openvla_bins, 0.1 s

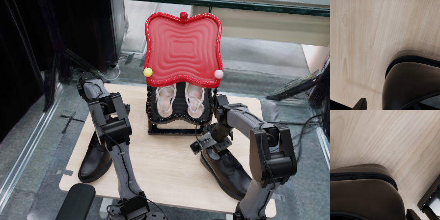R 177 143 1100, -18 55 81, -50 -76 41, 46. L -239 41 1176, 13 48 87, 4 87 -49, 46. Camera 974, 1 -68 -73

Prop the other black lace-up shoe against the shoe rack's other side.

128 128 128 127 129 128 126 128 129 128 128 128 128 126
